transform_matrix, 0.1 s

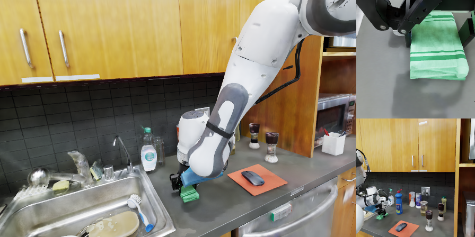R 540 328 13, 30 -1 -96, -6 -100 -1, 62. Camera -21 575 441, 90 -38 -21, -40 -91 -8
matrix: 0.953 -0.064 0.295 0.540 -0.063 -0.998 -0.011 0.328 0.295 -0.008 -0.955 0.013; gripper: 0.062

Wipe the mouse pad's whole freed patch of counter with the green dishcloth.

matrix: 0.959 -0.080 0.272 0.478 -0.076 -0.997 -0.026 0.330 0.273 0.004 -0.962 0.012; gripper: 0.022
